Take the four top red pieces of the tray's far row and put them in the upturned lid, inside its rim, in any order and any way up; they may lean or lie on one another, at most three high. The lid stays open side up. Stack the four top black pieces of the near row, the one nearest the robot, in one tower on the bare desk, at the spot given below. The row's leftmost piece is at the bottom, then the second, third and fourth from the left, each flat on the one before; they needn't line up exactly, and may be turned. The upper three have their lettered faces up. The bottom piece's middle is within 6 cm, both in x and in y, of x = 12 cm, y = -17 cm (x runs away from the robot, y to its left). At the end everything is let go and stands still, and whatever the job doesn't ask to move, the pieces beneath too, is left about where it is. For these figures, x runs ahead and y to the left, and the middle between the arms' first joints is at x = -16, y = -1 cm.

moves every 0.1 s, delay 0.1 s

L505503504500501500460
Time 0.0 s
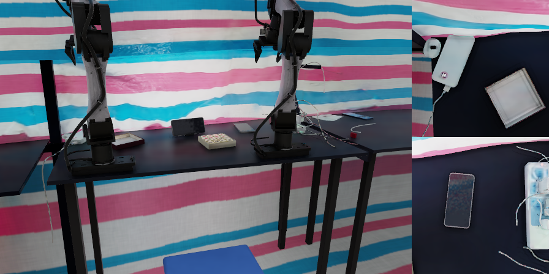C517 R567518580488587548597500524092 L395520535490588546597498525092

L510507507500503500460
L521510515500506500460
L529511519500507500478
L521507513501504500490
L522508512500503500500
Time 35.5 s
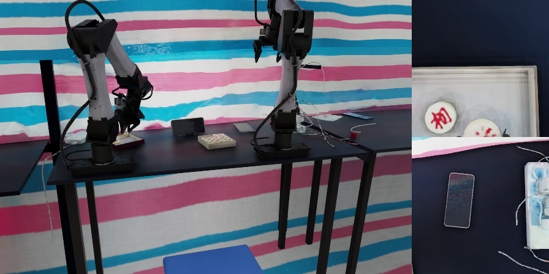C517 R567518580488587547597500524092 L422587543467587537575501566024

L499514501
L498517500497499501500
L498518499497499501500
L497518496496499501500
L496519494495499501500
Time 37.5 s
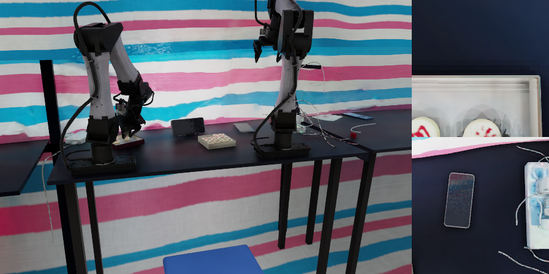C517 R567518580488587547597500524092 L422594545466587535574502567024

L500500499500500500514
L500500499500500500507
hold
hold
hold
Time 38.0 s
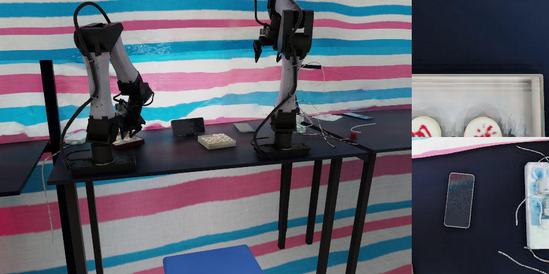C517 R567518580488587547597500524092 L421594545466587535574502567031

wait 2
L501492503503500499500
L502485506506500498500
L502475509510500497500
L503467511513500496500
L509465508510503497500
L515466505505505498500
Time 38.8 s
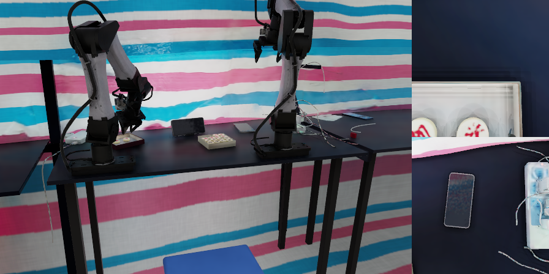C517 R567518580488587547597500524092 L422588547468585543574495567031

L527470504502509499500
L541468511504512499500
L540471512504512498500
L540475510504511498500
L542478508503512499500
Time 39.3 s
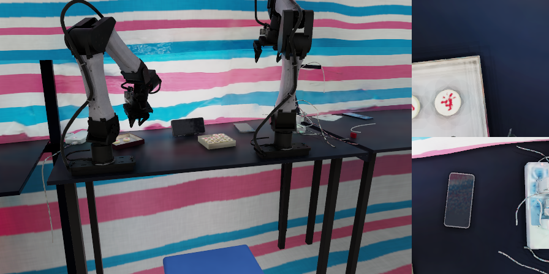C517 R567518580488587547597500524092 L432581546473585545583497556031

L548480506502513499500
L534485507502508499500
L533488506502508499500
L538489505501509499500
L547488505501512499500
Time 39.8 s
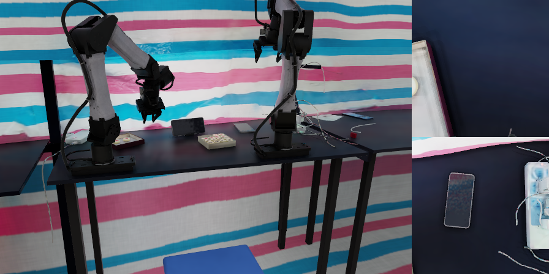C517 R567518580488587547597500524092 L446577546480585548591497542031

L535489506501508499500
L535490505501508499500
L540490505501510499500
L549490505501513499500
L536491504501509499500
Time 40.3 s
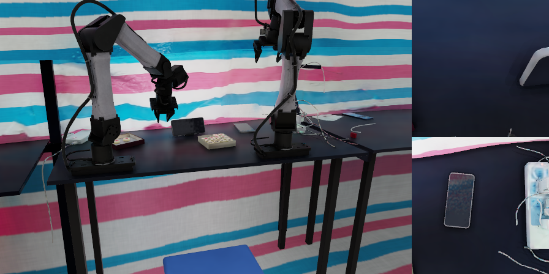C517 R567518580488587547597500524092 L461576547487586550596498529031

L536492504500510500500
L541493504499512500500
L551493504499514500500
L538494502499511499500
L538495502499511499500
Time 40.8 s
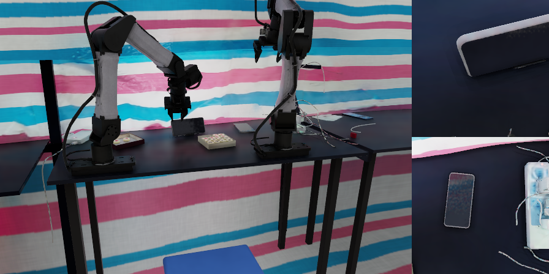C517 R567518580488587547597500524092 L475576548492586551599500515031

L543495503499513499500
L553496503499516499500
L540496501499512499500
L539497500499512499500
L543497501499513499500
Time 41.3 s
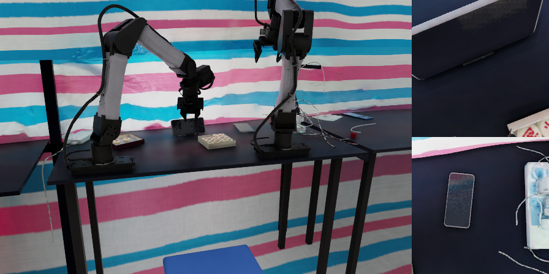C517 R567518580488587547597500524092 L488577550498586550600502501031

L548499500498515500500
L537499499498512500500
L532499498498511499500
L530499498499509499500
L531499497499509499500
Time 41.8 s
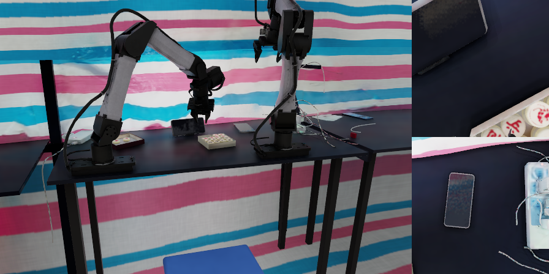C517 R567518580488587547597500524092 L499578551503587549599503488031

L529500496499509499500
L523498497499507498500
L520499498499506498500
L519500498499505498500
L520501498499505498500
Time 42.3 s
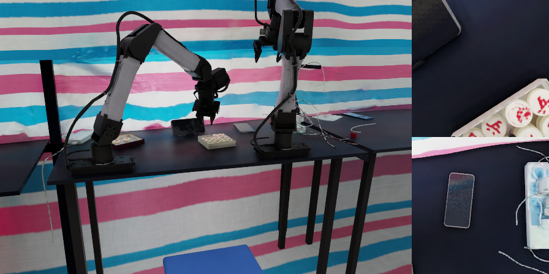C517 R567518580488587547597500524092 L505580550505588548598504482031

L520501498500505497500
L519499499500504497500
L516499498500503497500
L515500498499503497500
L514499498500503497500
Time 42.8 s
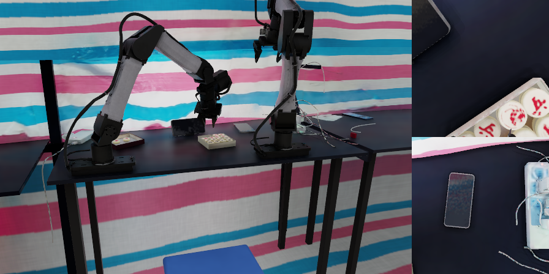C517 R567518580488587547597500524092 L506582550506588548598505479031

L514498498500503497500
L512499498499502498500
L511499497499502498500
L511499497499502498500
L510497498
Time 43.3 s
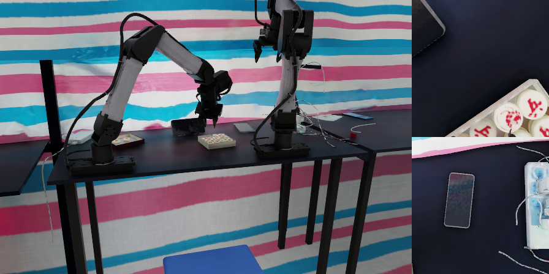C517 R567518580488587547597500524092 L508583550507588548598504479031

L508496500
L504497500
hold
hold
hold
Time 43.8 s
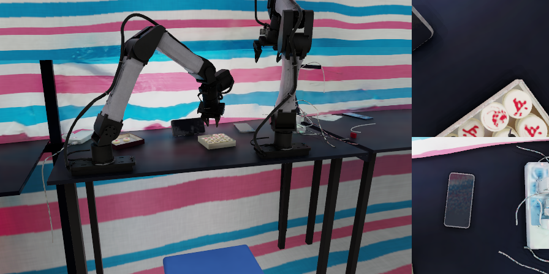C517 R567518580488587547597500524092 L510582550509588547597502477031

hold
L504506501501501499500
L508512503
L509517503
L507518501501501499500
L505511501
L502509500
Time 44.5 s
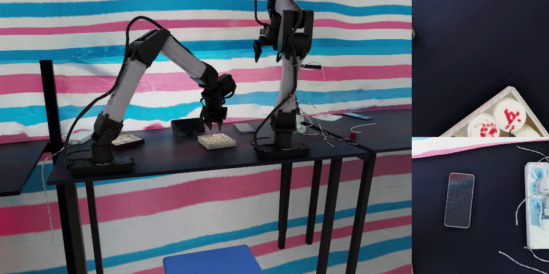C517 R567518580488587547597500524092 L514586551512587548597500476031

L497513498499500502500
L496515497
L496515497498500503500
L496513497
L496511498
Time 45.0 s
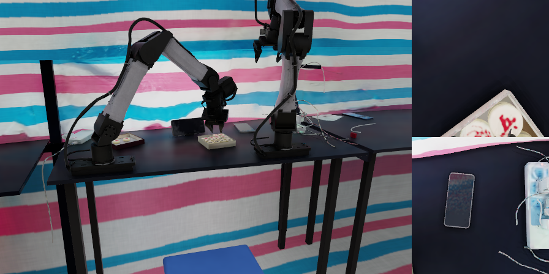C517 R567518580488587547597500524092 L514589551511587548597501476031

L496509498
L496509498499500502500
L495510497
L495509497
L495507498
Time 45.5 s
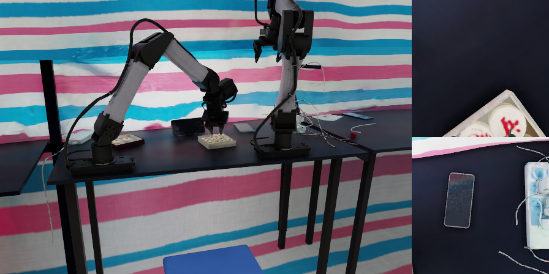C517 R567518580488587547597500524092 L514591551511587548597501476031

L496505498
L496505498
L496505498
L496505498
L496505498
L496505498
L497503499
L497503499
